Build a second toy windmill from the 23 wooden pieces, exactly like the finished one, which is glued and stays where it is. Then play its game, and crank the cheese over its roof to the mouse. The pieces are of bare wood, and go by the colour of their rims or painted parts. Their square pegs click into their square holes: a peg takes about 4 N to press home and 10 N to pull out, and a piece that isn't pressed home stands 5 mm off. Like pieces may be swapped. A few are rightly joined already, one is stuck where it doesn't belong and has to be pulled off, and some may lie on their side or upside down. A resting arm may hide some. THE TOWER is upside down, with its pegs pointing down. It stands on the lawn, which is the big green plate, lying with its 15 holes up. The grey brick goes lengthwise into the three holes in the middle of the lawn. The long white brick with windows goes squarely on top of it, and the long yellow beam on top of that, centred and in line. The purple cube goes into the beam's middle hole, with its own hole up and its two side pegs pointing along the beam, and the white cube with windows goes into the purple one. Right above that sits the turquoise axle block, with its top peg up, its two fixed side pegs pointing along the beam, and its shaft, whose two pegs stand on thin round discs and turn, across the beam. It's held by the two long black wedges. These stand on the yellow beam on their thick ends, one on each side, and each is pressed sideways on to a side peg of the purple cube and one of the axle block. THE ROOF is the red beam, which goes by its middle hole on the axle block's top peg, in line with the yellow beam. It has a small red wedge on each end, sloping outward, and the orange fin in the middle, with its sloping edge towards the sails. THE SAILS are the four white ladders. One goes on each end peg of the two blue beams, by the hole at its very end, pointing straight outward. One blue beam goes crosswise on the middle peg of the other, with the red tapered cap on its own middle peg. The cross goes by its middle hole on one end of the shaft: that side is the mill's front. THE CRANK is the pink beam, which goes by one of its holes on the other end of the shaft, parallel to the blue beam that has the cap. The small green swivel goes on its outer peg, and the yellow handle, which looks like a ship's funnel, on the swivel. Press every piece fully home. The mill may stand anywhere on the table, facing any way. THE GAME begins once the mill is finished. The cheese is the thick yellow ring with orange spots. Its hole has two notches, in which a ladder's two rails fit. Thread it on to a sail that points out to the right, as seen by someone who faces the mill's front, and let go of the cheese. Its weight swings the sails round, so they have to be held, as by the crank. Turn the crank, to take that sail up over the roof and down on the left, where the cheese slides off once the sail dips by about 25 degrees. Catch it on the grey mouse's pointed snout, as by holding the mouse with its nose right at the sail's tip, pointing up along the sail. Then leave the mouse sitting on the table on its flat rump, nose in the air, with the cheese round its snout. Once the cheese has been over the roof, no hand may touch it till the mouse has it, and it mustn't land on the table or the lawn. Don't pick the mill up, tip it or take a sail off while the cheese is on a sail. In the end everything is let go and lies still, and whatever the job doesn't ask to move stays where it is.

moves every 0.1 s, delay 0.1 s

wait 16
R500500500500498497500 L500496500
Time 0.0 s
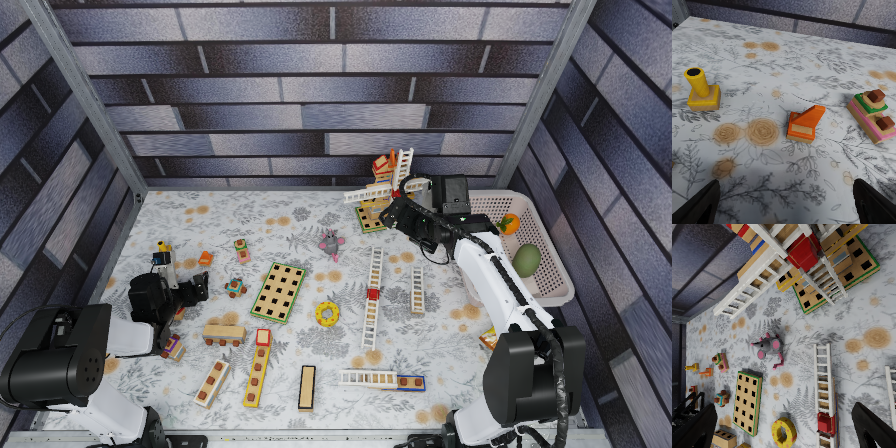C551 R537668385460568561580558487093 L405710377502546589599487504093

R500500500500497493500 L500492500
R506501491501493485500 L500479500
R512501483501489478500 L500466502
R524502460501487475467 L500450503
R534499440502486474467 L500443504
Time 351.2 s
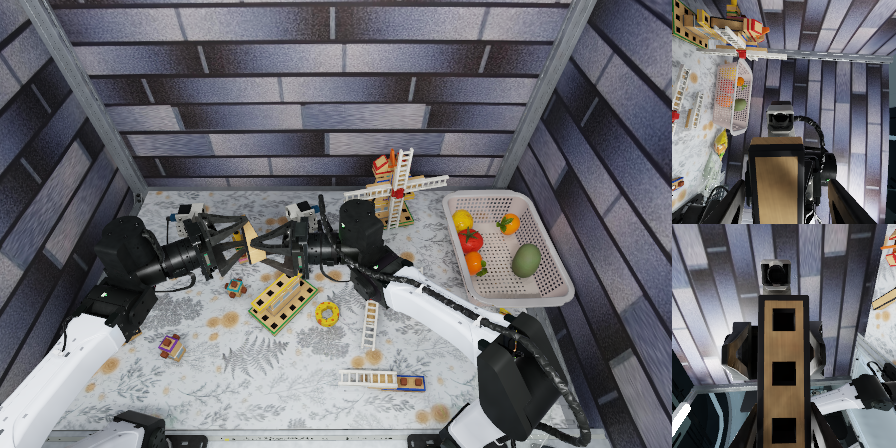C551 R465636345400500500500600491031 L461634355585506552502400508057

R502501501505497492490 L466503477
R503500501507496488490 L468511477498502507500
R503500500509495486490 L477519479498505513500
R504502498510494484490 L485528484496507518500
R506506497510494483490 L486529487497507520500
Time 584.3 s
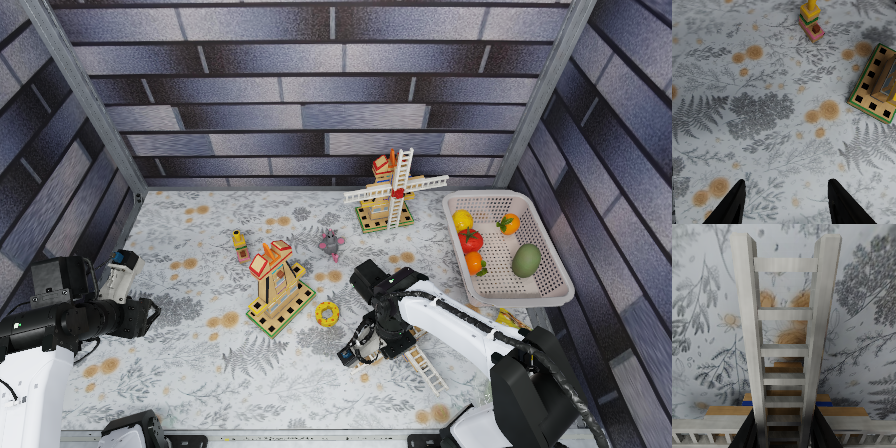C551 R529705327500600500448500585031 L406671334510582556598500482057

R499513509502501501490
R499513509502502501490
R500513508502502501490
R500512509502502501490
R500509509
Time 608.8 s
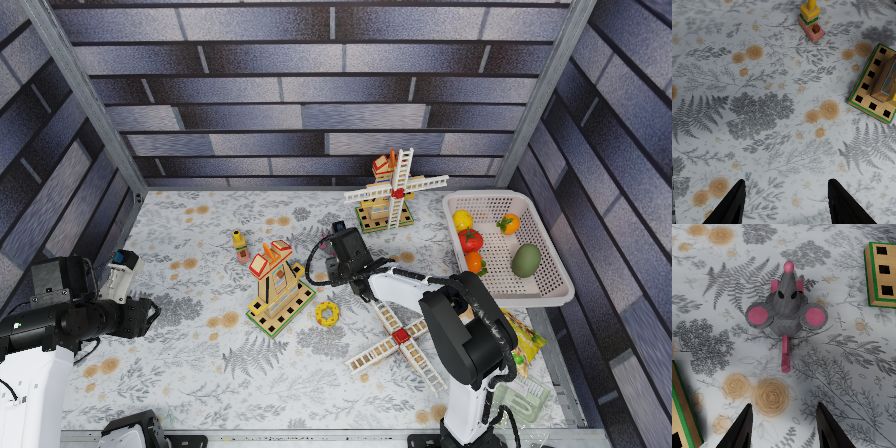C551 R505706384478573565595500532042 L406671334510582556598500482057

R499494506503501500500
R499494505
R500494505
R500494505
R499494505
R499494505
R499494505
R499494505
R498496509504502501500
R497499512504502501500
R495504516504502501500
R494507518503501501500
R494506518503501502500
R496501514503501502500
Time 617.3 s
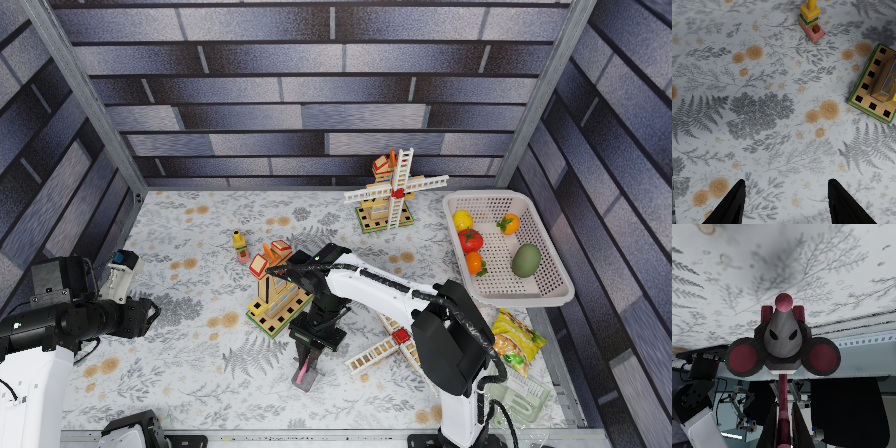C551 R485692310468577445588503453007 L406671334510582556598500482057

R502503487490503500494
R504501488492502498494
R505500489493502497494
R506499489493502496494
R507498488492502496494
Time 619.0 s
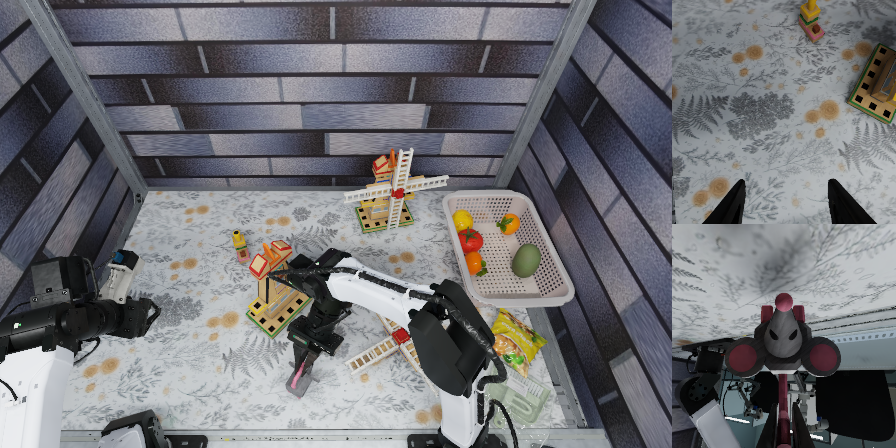C551 R484693309465573442587503451007 L406671334510582556598500482057

R506500493496501497494
R504500495497501498494
R503499496
R503498497
R503499497
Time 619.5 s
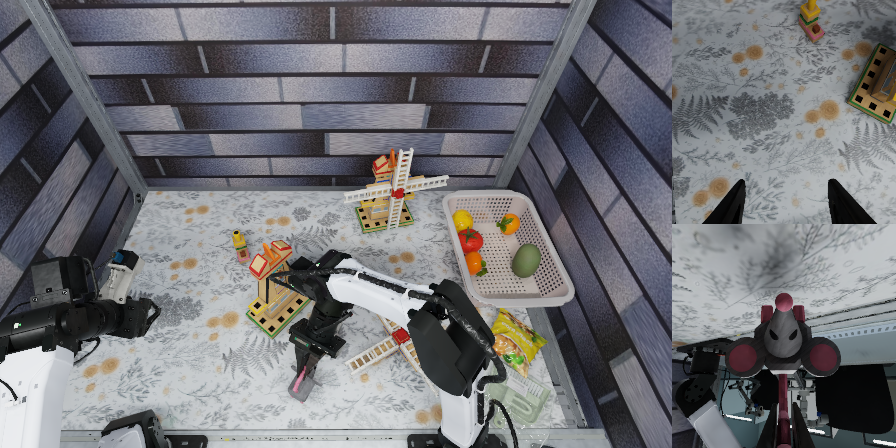C551 R485693307465572440587500451007 L406671334510582556598500482057

R503499497
R503499497
R503498497
R503498497
R502498498
R502498498
R502498498
R502498498
R502503498
R502508498
R502512499499500498494
R500513501
R498512502
R498512502
R498511503
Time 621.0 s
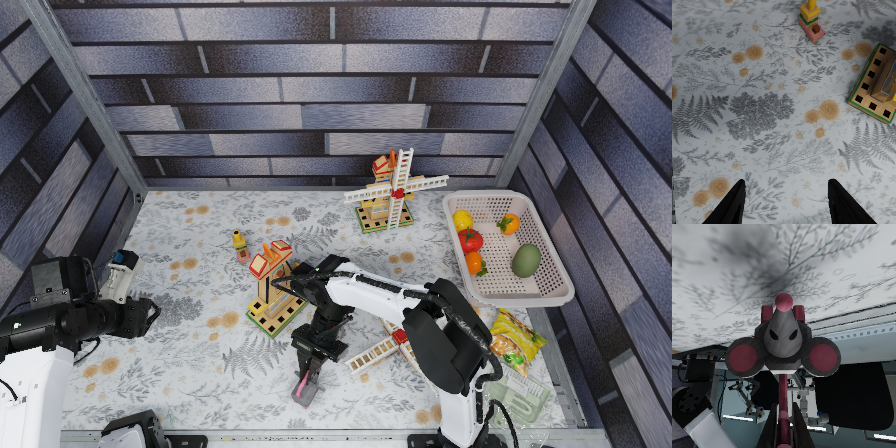C551 R486697306467571438587497451007 L406671334510582556598500482057

R498511503
R498512502
R498509502
R498506503
R498504503
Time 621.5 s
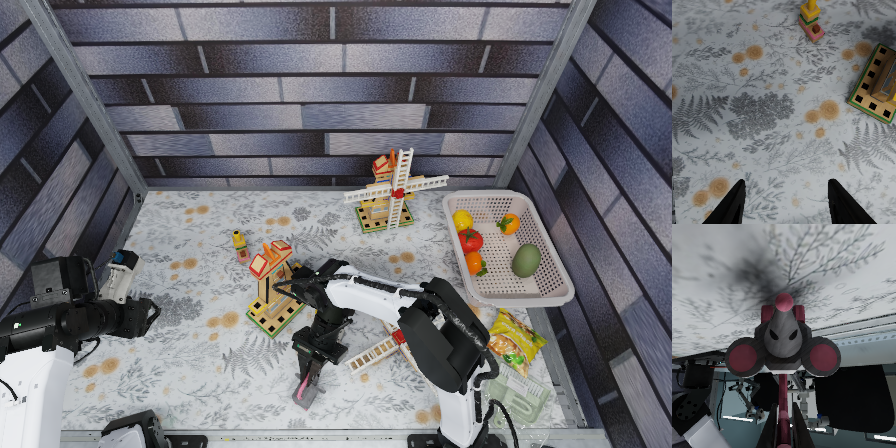C551 R486700306467572438587497450007 L406671334510582556598500482057

R498503502
R499503502
R499503502
R499503502
R499503502
R499503502
R499503502
R499502502
R500502501
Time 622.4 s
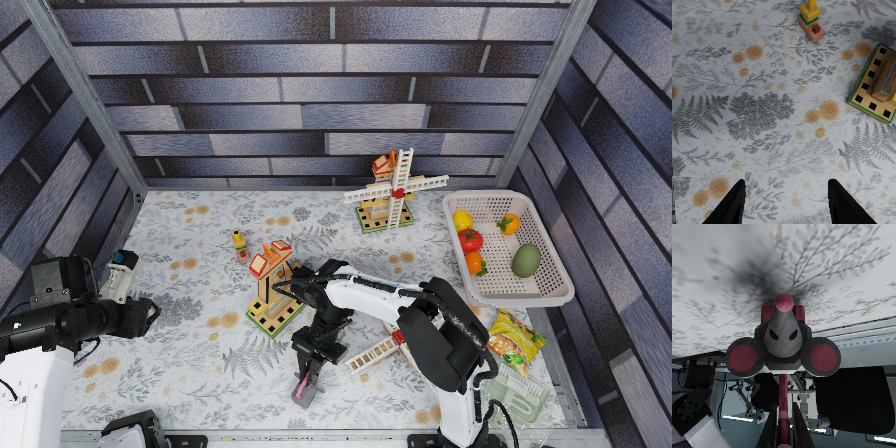C551 R486700307467572439587498450007 L406671334510582556598500482057

hold
hold
hold
R500500501501500499527
R500500500501500499527
R500500500501500499520
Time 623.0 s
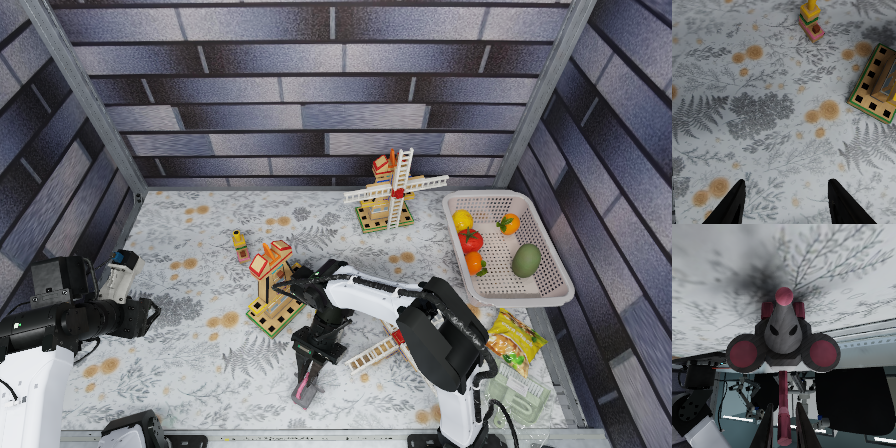C551 R486701307466572439587498450032 L406671334510582556598500482057

hold
hold
hold
hold
hold
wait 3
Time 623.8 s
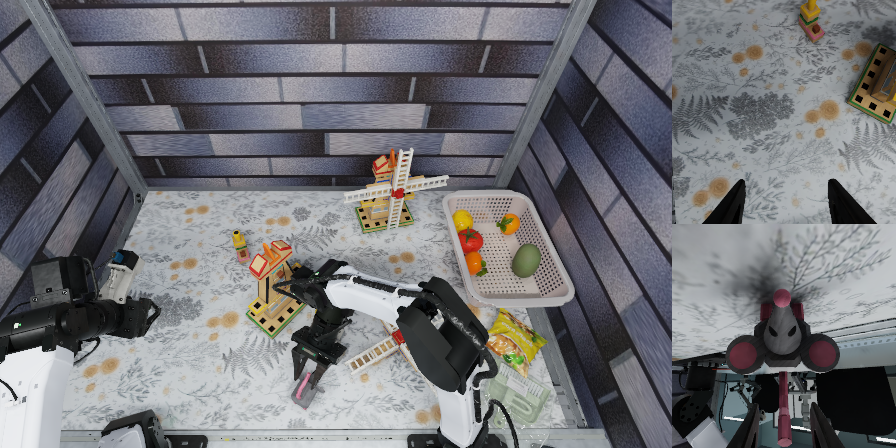C551 R486701307467572439587497450033 L406671334510582556598500482057

R502495505 L500500500501502499500
R504491509 L500500500501504499500
R510480516 L501500500503509497500
R515471523 L504500500505515496500
R537469524513493498528 L509507511508525493536
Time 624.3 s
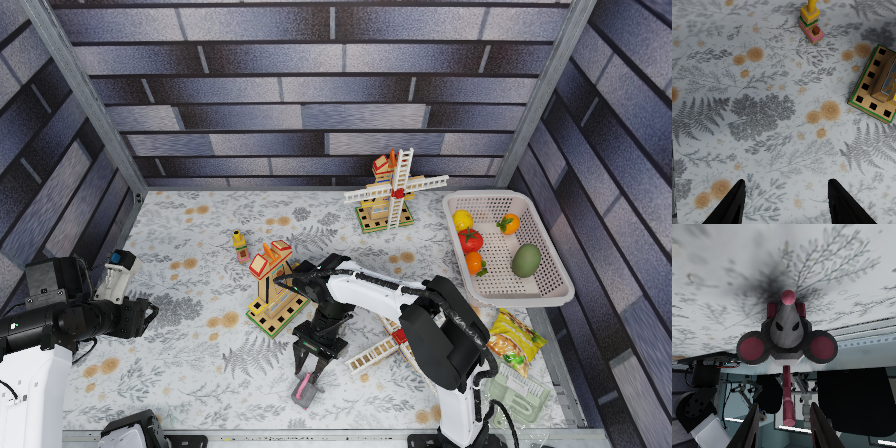C551 R487696312465573442586500448033 L404670335513581558598499479057

R557472521524486494528 L516514523511535491536
R579474516534481491515 L523526544512538489519
R592471516540479490500 L526531561515538490500
R600475517540479489500 L526531573518534491500
R600479519539478488500 L526528577520530493500
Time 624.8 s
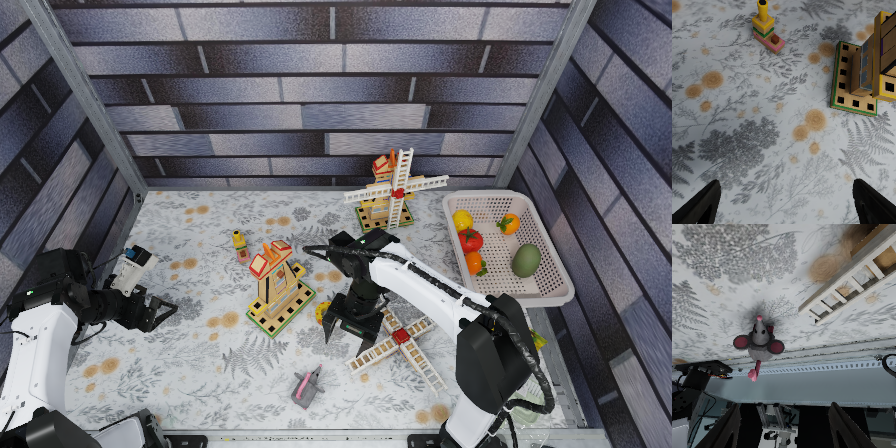C551 R513685322475593472592514463060 L410685350545575549582487444093

R598482520538478487500 L523524578520526493500
R595482521538476487500 L521521578520523494500
R586482520537476487500 L519517579520522494500
R576483520536476487500 L520516576519522493500
R560485520533476488500 L520516567517522493500
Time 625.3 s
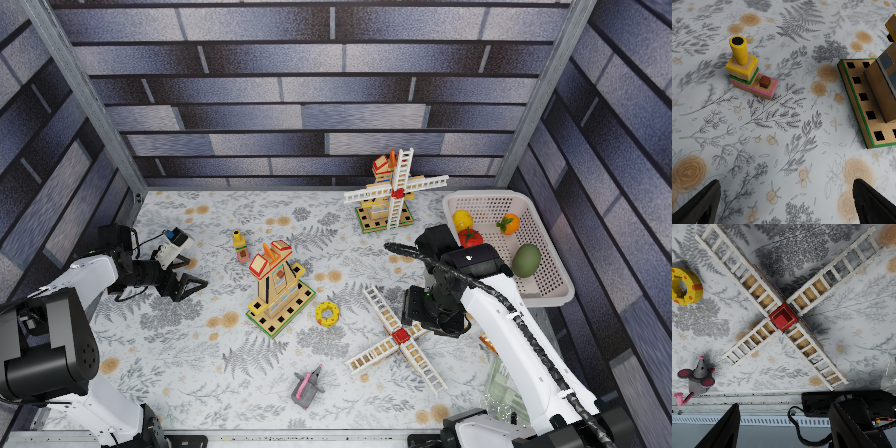C551 R549677328488598516598515485060 L417701379564564542562489422093

R550487520530477489500 L520516558515521492500
R536488520527478491500 L519512542513520492500
R527489520525479492500 L519509531511520492500
R515489518523480494500 L521506516507515493500
R509489517522482495500 L522505506504511494500
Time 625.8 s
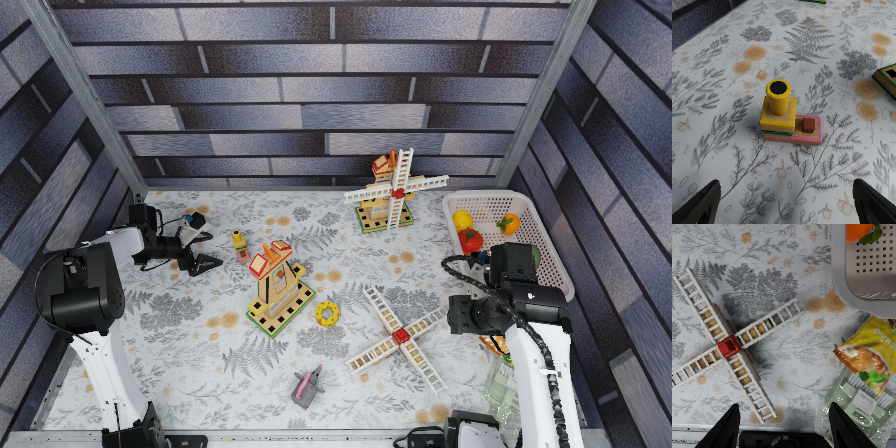C551 R567674331494591541600505503060 L421709399575555536543500410093

R503490515519484497500 L521504497500507494500
R499491513516487498500 L518503498500504495500
R497492512512490499500 L512503499500503496500
R496493511509492499500 L508503499499502496500
R496493510508494499500 L506504497498501496500
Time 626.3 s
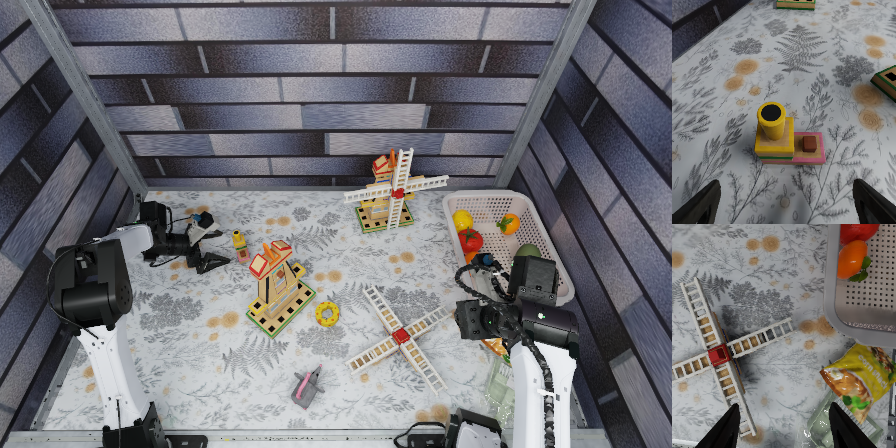C551 R569673333492585551599502514060 L425709400578553534539502408093

R497494509507496500500 L506504496497501496500
R497494508506497500500 L506504496497501496500
R497494507506497500500 L506504495496501496500
R497494507505497500500 L506504495496501496500
R498494507505497500500 L506504495497501496500
R497495507505497500500 L506504495497501496500
R498495507505497500500 L506504495496501496500
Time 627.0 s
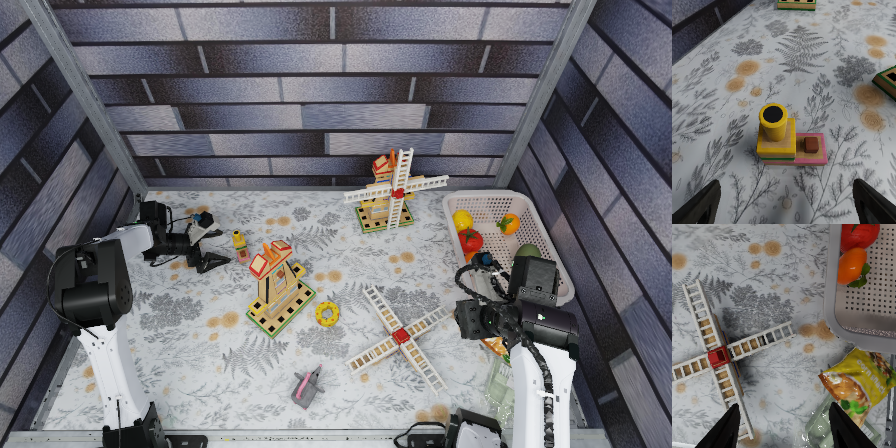C551 R569673333492585552599501515060 L425709400578553534539503408093

R497494507505497500500 L506505494496502496500
R498494507505497500500 L506505494496502496500
R498495507505497500500 L506505494496501495500
R498495507505497501500 L506504494496501495500
R497494507505497501500 L506504495496502496500
R497494507505497501500 L514507497497502495500
R497495507505497500500 L521510499498503495500
R497495507505497500500 L527514502498503495500
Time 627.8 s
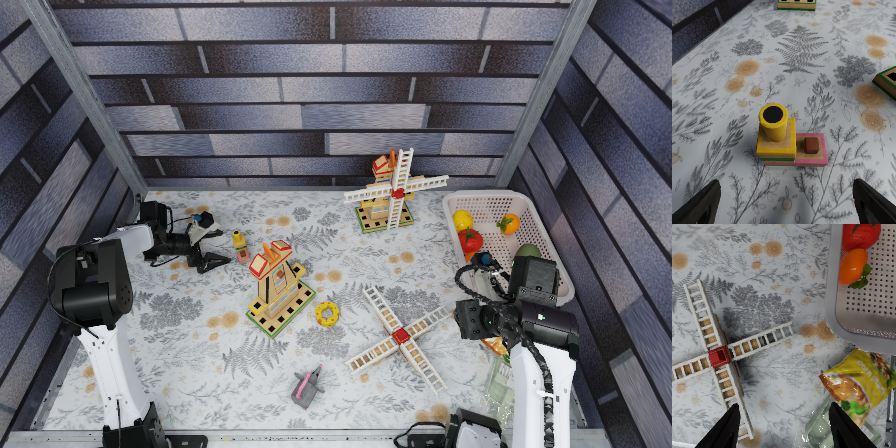C551 R569673333491585552599501515060 L427709401578552534538503408093

R498495507505498500500 L527516501498503495500
R498495507505498500500 L523517501497501496500
R498495507505498500500 L514513500497500496500
R498495507505498500500 L511511500497500497500
R499495507505498500500 L510511500497500497500
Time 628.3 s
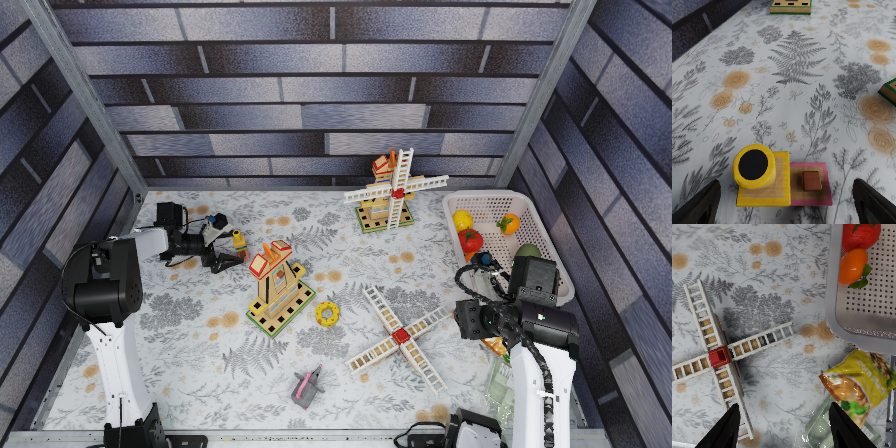C551 R569673333491585552599501515060 L434712402579551533537504407093

R499495507505498500500 L511513499496500497500
R498495506505498501500 L513514499496500497500
R497496505504498501500 L513514498495500498500
R497496504504498501500 L512514498496500498500
R497496504503498500500 L509514497496500498500
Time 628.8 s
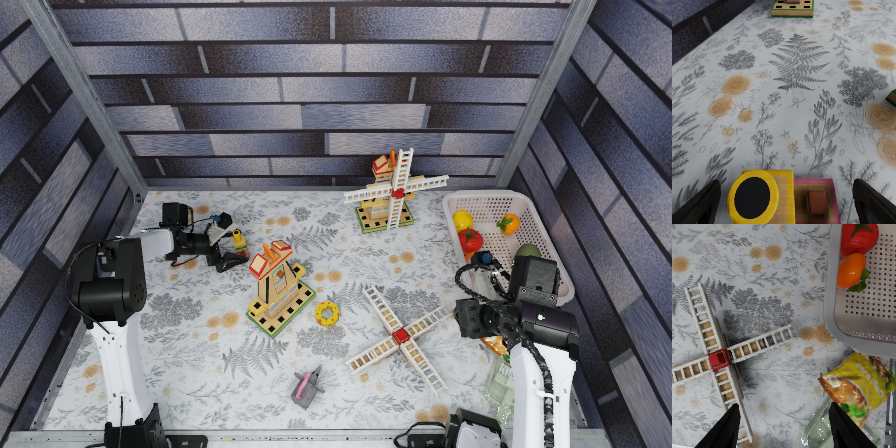C551 R569673334491584554599501515060 L437713404580550533536504407093

R498497504503498500500 L506513497496500499500
R498497504503498500500 L504512496495500499500
R499497504503498500500 L503511496496500499500
R499497504503498500500 L503511496496500499500
R499497504503498500500 L503510496496500499500
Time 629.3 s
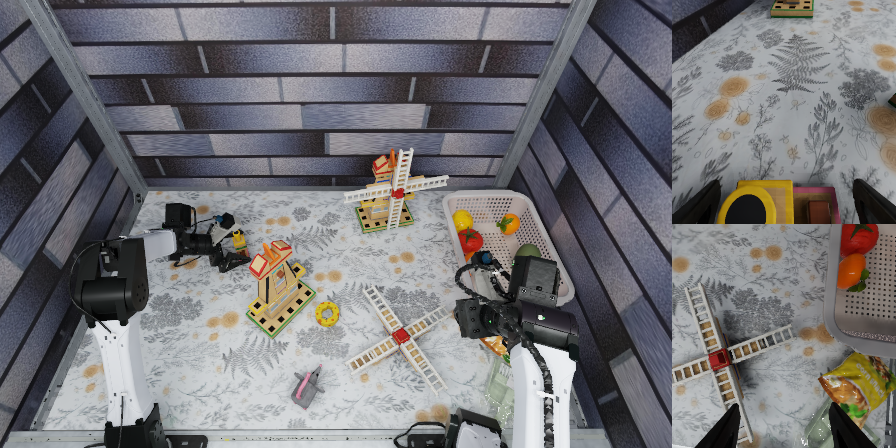C551 R569673334491584554599500516060 L438714404580549533537503407093

R498497504503498500500 L503510496496500499500
R498497504503498501500 L503510496496500499500
R498497504503498501500 L503510496496500499500
R498497503503498501500 L503510496496500499500
R498497503 L503509496496500499500
R499498503 L502506496
R499498503 L502503497
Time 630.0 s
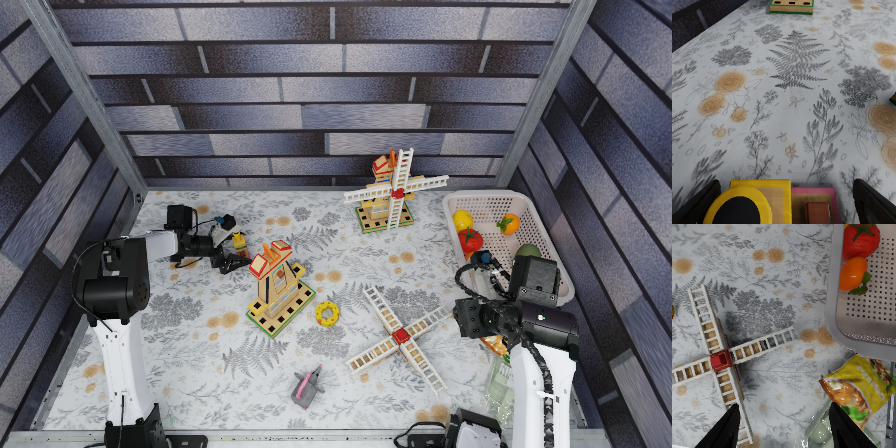C551 R568672334490583554599501517060 L438716404581550532537501407093

R499498503 L501502498
R499498503 L501501498
R499498502 L501501498
R499498502 L501501498
R499498502 L501501498
R499498502
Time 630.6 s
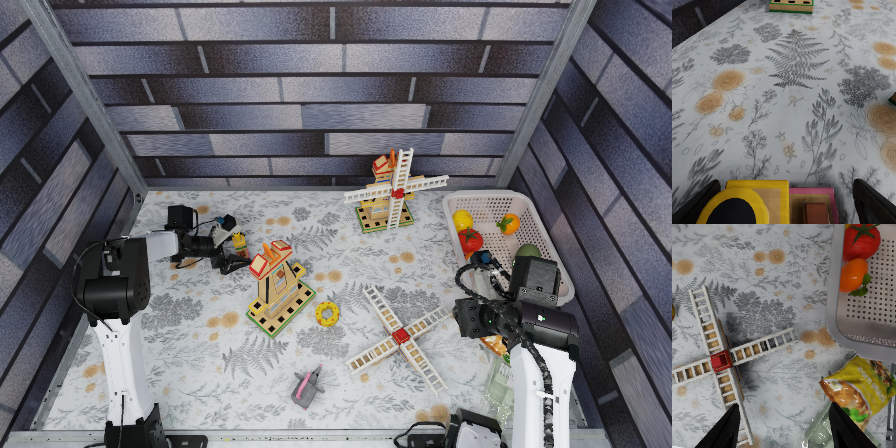C551 R568672334490583555599501517060 L439716403581550532537500407093

R499498502 L501501498
R499498502
R499498502
R500498501
R500499501
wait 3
L500499500500501500460
L500499500501501500460
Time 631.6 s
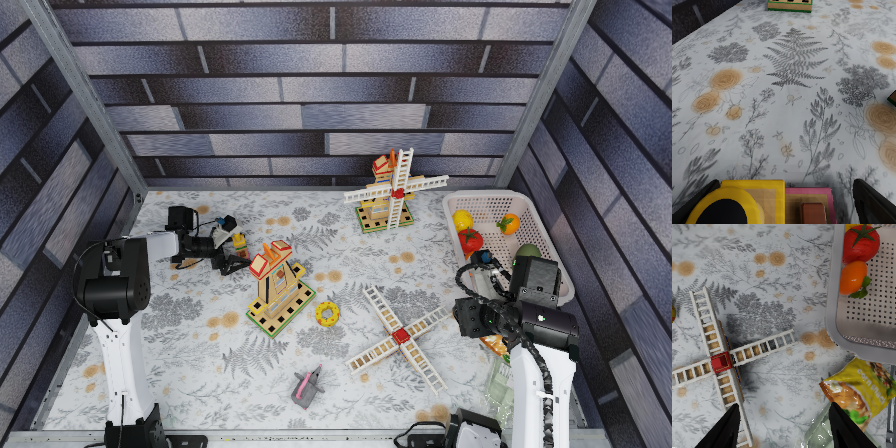C551 R568672335489582556598501518060 L439717403581550532537499407074

L500499500500500500460
L500499500500500500460
L500499500500500500460
L500499500500501500460
R499500500501499500500 L500493500
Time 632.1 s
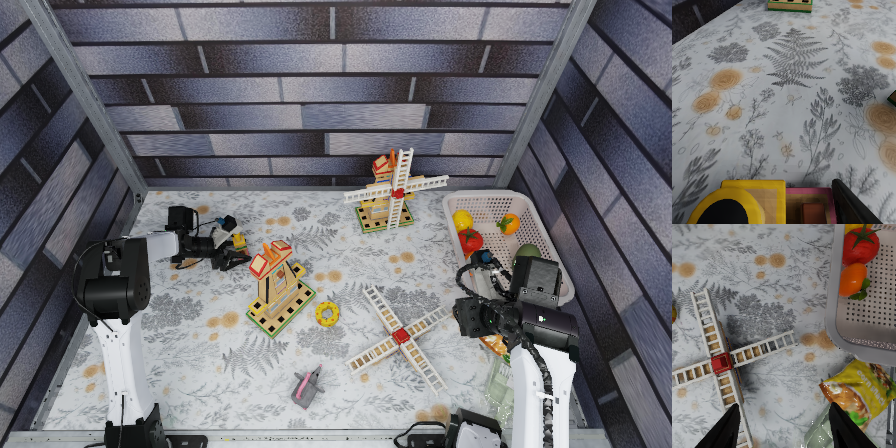C551 R568672335489582556598501518060 L439717403581550532537499407062

R499500500503498501500 L500487500
R499499500507495504500 L500473500499500499490
R499498501511492506500 L501459499497499498490
R491498512515487509500 L506450491486496489490
R481498522519482510500 L511441486476492480490
R471498537520482510533 L516439479468489473490
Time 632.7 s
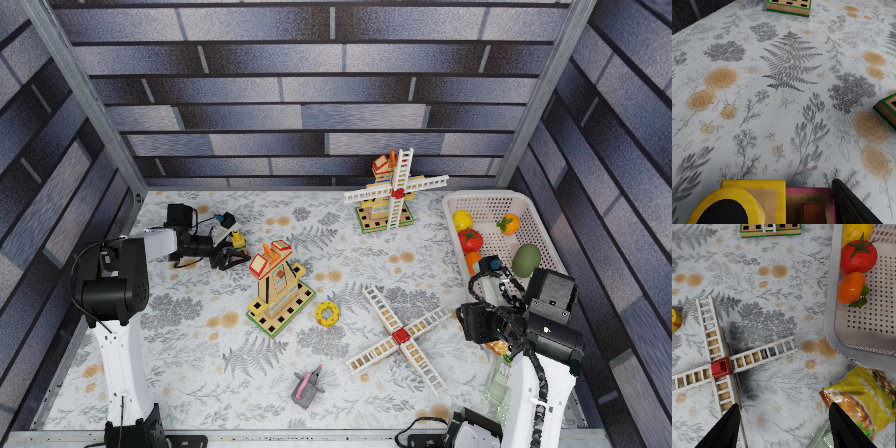C551 R568673336479574565597506524060 L440711400582549528540484410062

R466496547519484509533 L519441473462488469490
R463494556518487508519 L521447468461489469490
R465493562516492508500 L521450470464490470490
R467495562515495508500 L519451477470491473490
R468495562515497507500 L516452482474492476490
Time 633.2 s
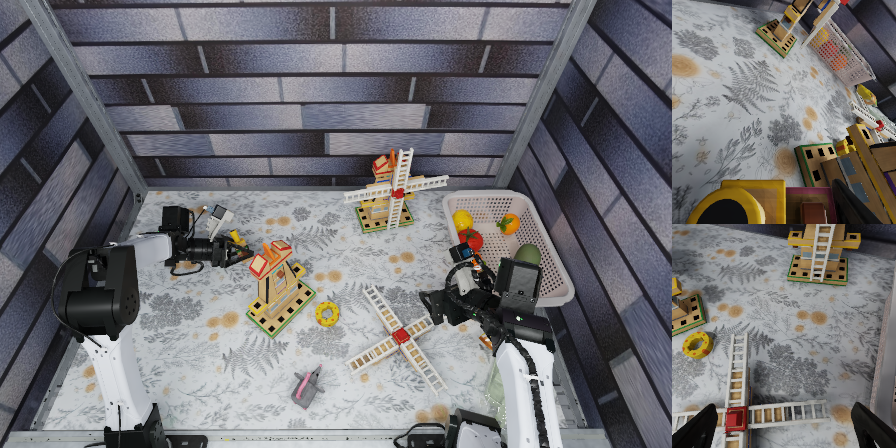C551 R553677354458560568588511546092 L447699388592532523539431439062

R469498556516498507500 L513453489480493479490
R468498551517498507500 L511456491483493481490
R468502542517498507500 L509459493485494482490
R468503536517497507500 L508460493487495484490
R468504526517497507500 L507460495489495485490
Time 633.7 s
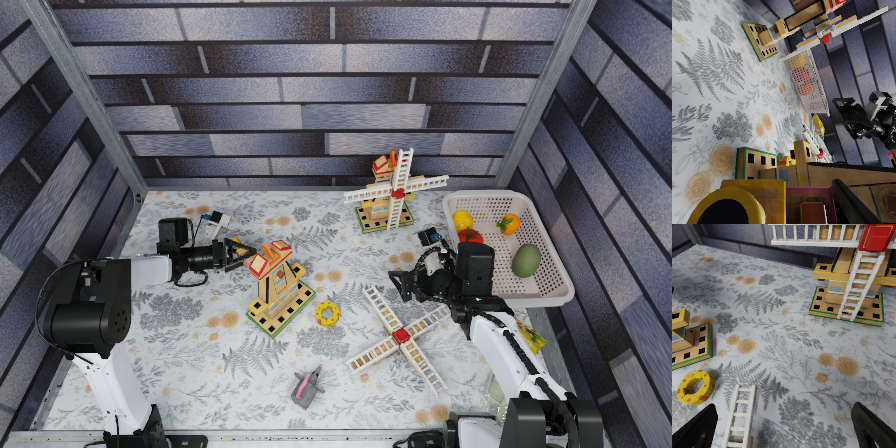C551 R539684369447547570583512555092 L451693382595519525527409469062

R467503519517497507500 L507460495490495485490
R461500510518496507500 L507461495491495485490
R457497505518496508500 L506462496491495486490
R445490496519496509500 L505464498492495487490
R437483489519496510500 L503465499494494488490
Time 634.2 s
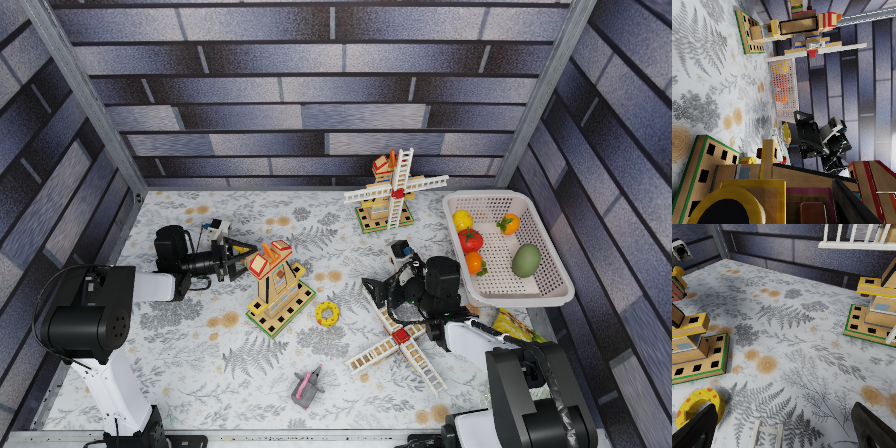C551 R522692368436533569575510565092 L454688378596509528511401494062

R432473482519498510500 L502468501496494490490
R434467480517500510500 L500471502497494491490
R437465480515502511500 L499473505500494493490
R441468480513503510500 L498477505502495495490
R449473487512503510500 L499480505504496497490
